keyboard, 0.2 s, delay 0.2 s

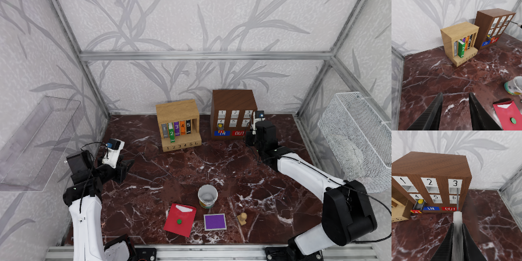R 256 689 575, 3 46 89, 100 -7 0, 16. L -261 659 405, 37 50 78, 91 -1 -42, 44. Camera 889, 0 77 64, 100 0 0

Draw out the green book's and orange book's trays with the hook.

R> f1 w1 x16
